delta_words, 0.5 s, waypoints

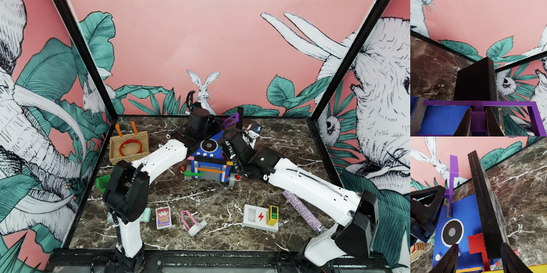R 122 625 463, 4 58 81, 87 38 -31, 49. L 63 644 602, 55 38 75, 64 -76 -9, 16. Camera 888, 0 77 63, 100 -1 0

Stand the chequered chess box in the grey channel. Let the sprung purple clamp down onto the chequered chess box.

R left 27 down 6 near 48 tipaway 12 cw 10 tipleft 21 open 1 L right 23 down 21 near 3 tipaway 3 tipleft 23 close 6
